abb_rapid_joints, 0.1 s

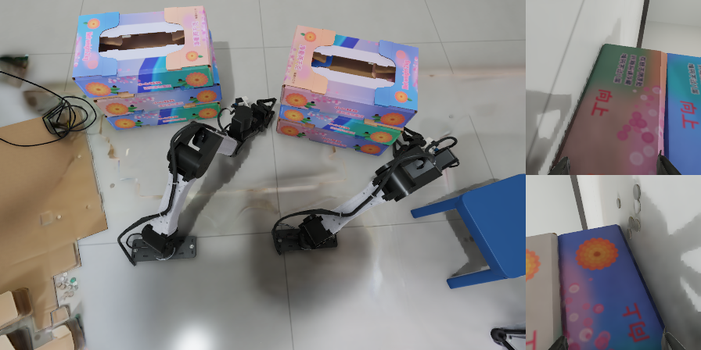R joints -66 135 81 8 -71 53, 347 -611 52, 96 18 -23, -24 8 -97, 58. L joints -36 139 76 52 10 -93, 487 -157 54, 69 -70 -18, 19 -6 98, 56. Camera -151 -40 987, 37 -6 -93, -7 -100 4
T_ROB_R: MoveAbsJ [-65.8,134.6,80.7,8.2,-70.7,53.3], vmax, fine, tool0;
T_ROB_R: g_MoveTo 57.6;
T_ROB_L: MoveAbsJ [-35.6,139.3,76.2,52.4,10.0,-93.4], vmax, fine, tool0;
T_ROB_L: g_MoveTo 56.3;

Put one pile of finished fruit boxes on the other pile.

T_ROB_R: MoveAbsJ [-65.5,134.9,81.6,8.0,-71.7,53.4], vmax, fine, tool0;
T_ROB_R: g_MoveTo 56.8;
T_ROB_L: MoveAbsJ [-35.2,139.7,76.9,52.6,10.7,-93.5], vmax, fine, tool0;
T_ROB_L: g_MoveTo 55.6;
